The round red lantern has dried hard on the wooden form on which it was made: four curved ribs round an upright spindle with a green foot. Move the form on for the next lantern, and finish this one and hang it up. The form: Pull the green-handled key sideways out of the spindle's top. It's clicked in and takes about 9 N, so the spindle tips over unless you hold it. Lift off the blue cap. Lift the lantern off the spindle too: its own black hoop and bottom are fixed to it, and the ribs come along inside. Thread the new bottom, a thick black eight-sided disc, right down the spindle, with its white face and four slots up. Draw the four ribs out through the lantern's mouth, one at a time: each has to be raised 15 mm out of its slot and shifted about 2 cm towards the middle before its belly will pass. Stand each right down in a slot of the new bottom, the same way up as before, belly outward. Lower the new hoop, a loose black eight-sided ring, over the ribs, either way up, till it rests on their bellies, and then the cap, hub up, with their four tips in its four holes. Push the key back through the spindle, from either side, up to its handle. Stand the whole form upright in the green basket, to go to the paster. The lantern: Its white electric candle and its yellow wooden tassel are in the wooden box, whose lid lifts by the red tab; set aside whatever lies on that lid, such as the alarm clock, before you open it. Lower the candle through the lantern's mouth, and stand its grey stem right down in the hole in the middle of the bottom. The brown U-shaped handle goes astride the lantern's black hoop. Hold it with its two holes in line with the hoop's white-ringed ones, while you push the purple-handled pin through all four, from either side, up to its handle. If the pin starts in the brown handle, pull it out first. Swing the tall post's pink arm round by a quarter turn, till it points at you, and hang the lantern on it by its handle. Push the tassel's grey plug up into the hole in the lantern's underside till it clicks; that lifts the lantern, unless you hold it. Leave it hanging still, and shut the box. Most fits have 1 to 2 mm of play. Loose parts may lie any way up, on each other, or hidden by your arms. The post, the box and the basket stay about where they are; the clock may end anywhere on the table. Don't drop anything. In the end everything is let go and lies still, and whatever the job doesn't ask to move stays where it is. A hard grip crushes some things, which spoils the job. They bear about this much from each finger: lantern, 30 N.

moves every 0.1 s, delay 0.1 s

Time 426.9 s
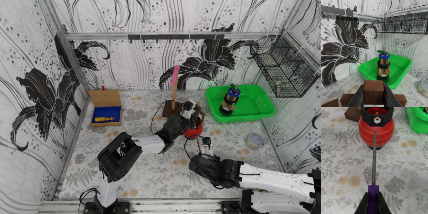C551 R548697339494568573600501507016 L546667387572493569569501428025

L506509491498529503490
L508509488498530503490
L509512488497531504490
L508518489497531505490
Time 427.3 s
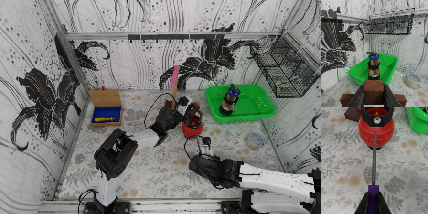C551 R548697339494568573600501507016 L545664387585492552552503415025

L508526491495530506490
R501500501500499500490 L507534493494529506490
R503500503499498499490 L506536493493528506490
R504500504 L505534496493522506490
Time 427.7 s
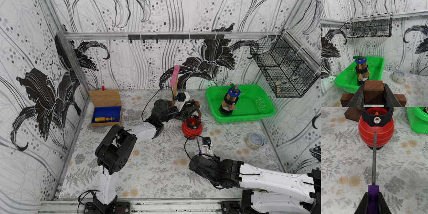C551 R548697339495569573600500507016 L545662387596491528528505404025

R504499505 L503529499494516505490
R501498502500497502490 L503525499495511504490
R498498500499497503490 L504524499494507504490
R495498499499497504490 L503526500494504504490
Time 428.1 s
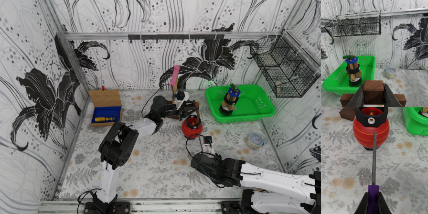C551 R551698341497568573600497507016 L545664387599493513514506401025

R494498499499498504490 L503526502494502504490
R494499499499498504490 L502525503493501504490
R494499499499498504490 L502525504493501504490
R495499499499498504490 L502523504494501503490
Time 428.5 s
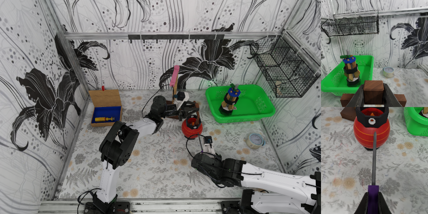C551 R551697341496568573600497508016 L546665386599493511511505401025

R497499499499499503490 L501517503495500502490
L500508502497500501490
hold
hold
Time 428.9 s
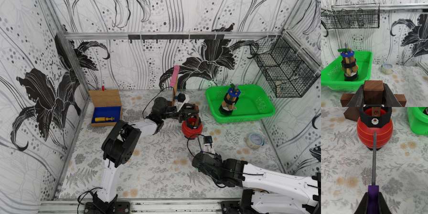C551 R550697340493569572600500509016 L546671387599496511511501401025

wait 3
R500499502 L500501499500500501490
R499499503 L501504499
R498499504 L501505499500500502490
R497499505 L501506498
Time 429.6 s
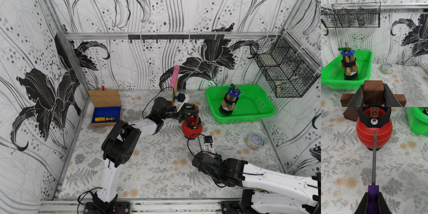C551 R550697341493569572600501509016 L546671387599497511511499401025

R497499505 L501507498501500502490
R497499505 L501507498
R496498505 L501509498
R496498505 L501511498
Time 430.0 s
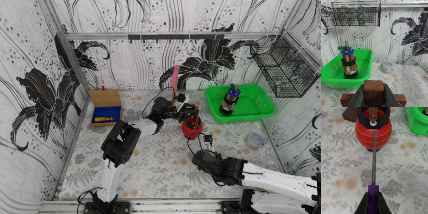C551 R550697342494569572600501508016 L546672387599498511511499401025

R495498506 L501514498
R495497506 L501517498
R495497505 L501517498
R494496504 L501514498
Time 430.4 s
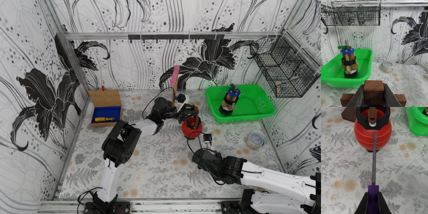C551 R550698343494569572600500508016 L546674387599498511511499401025

R494496505 L501511498
R494496506 L501508497
R495496506 L501508497
R494495506 L501508497
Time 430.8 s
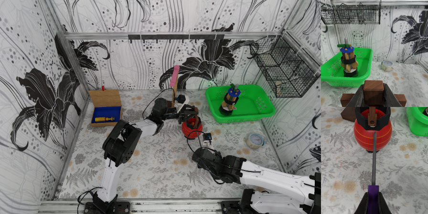C551 R550698344494569572600499508016 L546675387599498511511499401025

R494495506 L501507498
R495495505 L501504499
R495495504
R494495503
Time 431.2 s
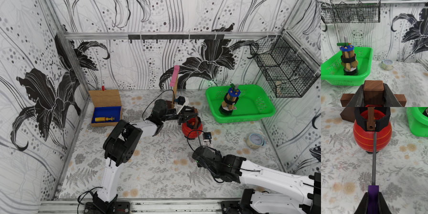C551 R550698345494569572600499508016 L546676387599499511511500401025

R494495502
R495495502
R495495502
R495495502
R496496502
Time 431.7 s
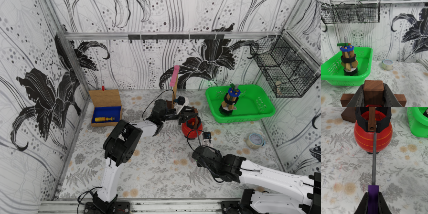C551 R550698346494569572600500509016 L546676387599499511511501401025

R498498501
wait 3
R499500500 L500500500500501499490
R499500501 L501500499500501498490
L501501499
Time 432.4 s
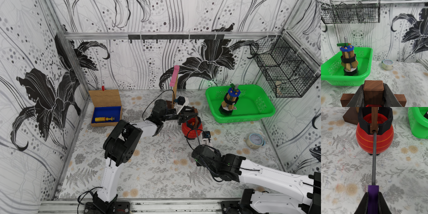C551 R549697346493569572600500509016 L546676387599498511511501401025

hold
hold
hold
hold
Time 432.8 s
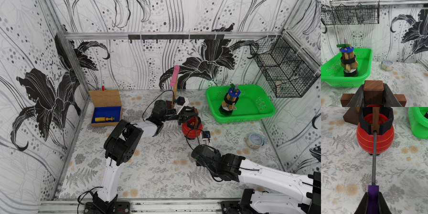C551 R549697346493569572600500509016 L546676387599497510510501401025

R500499502
R499499504500499500490
R499499506
R499499506
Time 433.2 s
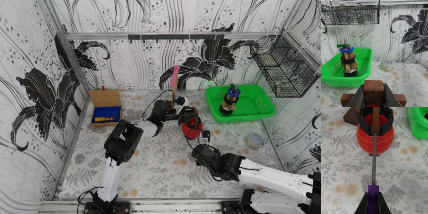C551 R549697347493569572600501509016 L546676387599497510510501401025

R499500506
R499500507
R498500507
R498500507
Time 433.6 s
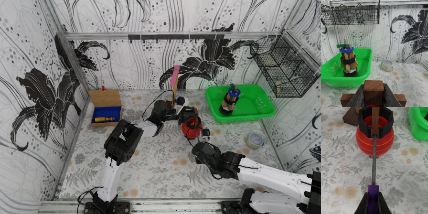C551 R549697349493569572600500509016 L546676387599497510510501401025

R498500507
R499500507
R499500505
R499500503
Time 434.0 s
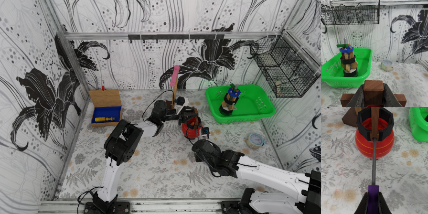C551 R549697351493569572600500509016 L546676387599497510510501401025

hold
hold
hold
hold
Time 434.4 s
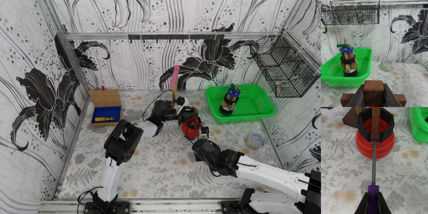C551 R549697351493569572600500510016 L546676387599497510510501401025

R498499506
R497499511501499500490
R496498515
R496498517
R496497517
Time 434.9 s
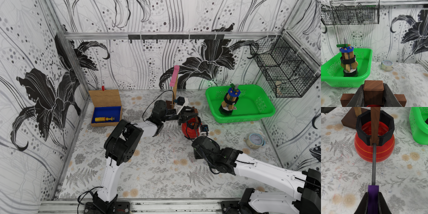C551 R548697355493569572600500510016 L546676387599497510510501401025

R496497518
R496497517
R496498517
R497498515
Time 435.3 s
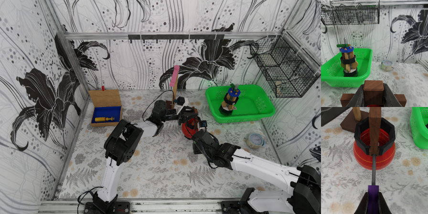C551 R548697360493569572600500510016 L546676387599497510510501401025

R497498513
R497498511
R497498510
R497498510
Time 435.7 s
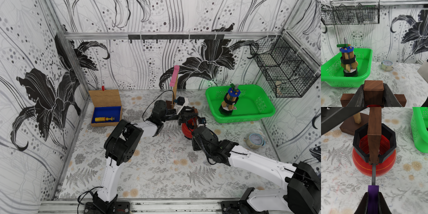C551 R548697364493569572599500510016 L546676387599497510510501401025

R498498509
R498498510
R497498510
R497498510
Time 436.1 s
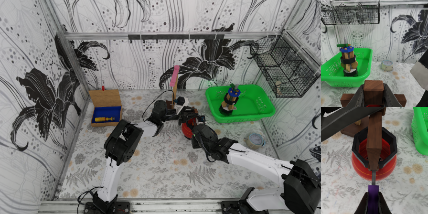C551 R547697367492569572599500511016 L546677387599497510510501401025

R498498510
R498499510
R498499510
R498499510501501501490
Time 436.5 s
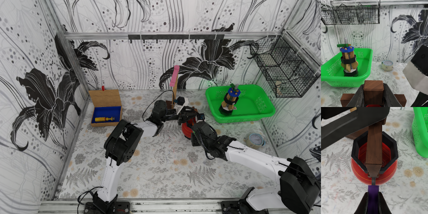C551 R547697370492569572599500511016 L546677387599497511511501401025

R498499510
R499499507
R499499504
R499499502
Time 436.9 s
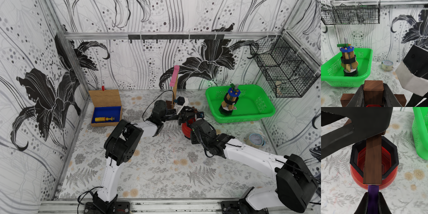C551 R547698372493569572600500510016 L546677387599497511511501401025

R499499502
R499499502
R499499502
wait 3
R500499501500500500515
R500499501500500500516
R500499501500500500513
R500502498
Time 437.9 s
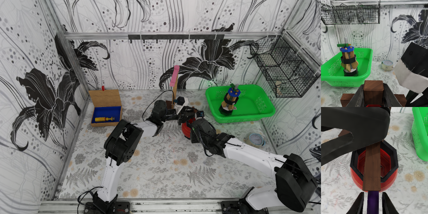C551 R546696373492568573600502509030 L546677387599497511511500401025

R501504496
R501505496
R502505496
R503506495498500498500
R504501489497500497500
R505496482496500497500
R505485475497499497500 L500493501499499501490
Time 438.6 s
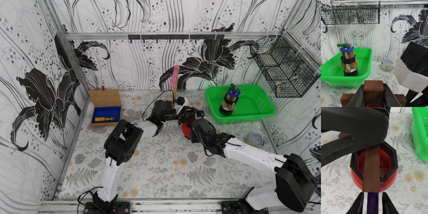C551 R547697373493569572600500509030 L546677387599497511511500401025

R503471471499498499500 L500488502498499503490
R507462470502491501500 L500478504498498503490
R514462469504485502500 L500468505498497504490
R520472469504478502500 L497454503499490502490
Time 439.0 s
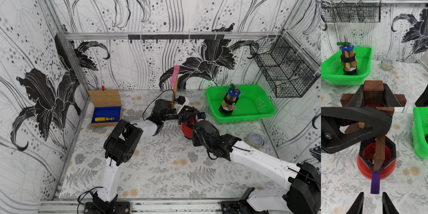C551 R547689365488569571599501516030 L546677388599500511511498401025

R521485468502474500500 L493441501501483500490
R514500477499479498500 L492443501504484498490
R510502477499477498500 L486438496507480497490
R511502475500475498500 L480437495508476496490
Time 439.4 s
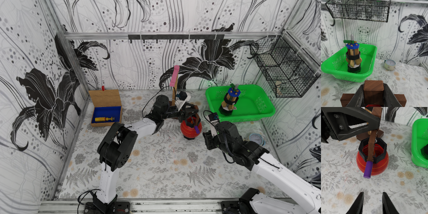C551 R554680359473564572594503533030 L545670388598506521522493403025

R517498470502473500500 L470439492507472496490
R517492468504471501500 L466435490509470496490
R514492467503469501500 L461434492510469495490
R512496466502467501500 L458438495510468495490
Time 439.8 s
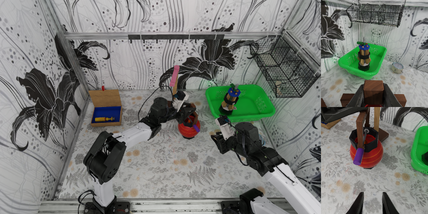C551 R563676354460560569587501550030 L539662384590509543543493410025

R510496465502466502500 L457444499509467496490
R507489464504465503500 L457448501509467496490
R502486470504470504500 L459449502508467496490
R499487476503475504500 L458449503509467496490
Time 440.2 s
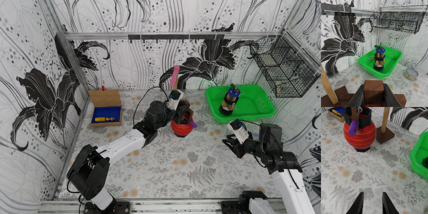C551 R573674348448559561575499566030 L530654382574510566567496425025

R492493480502482504500 L459447504509468496490
R489496483501487504500 L459445504509468496490
R489496486501491504500 L459441503510468495490
R491497489500494504500 L460433501511469494490
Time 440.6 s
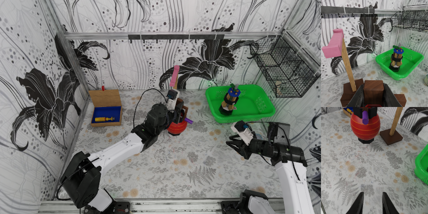C551 R574673345439559553564498576030 L521651383550514585586502449025

R492496491500496504500 L467433498512477492490
R493496492499497504500 L472438497512484491490
R494497494499498503500 L473440499512485491490
R497498496 L475441500511485492490
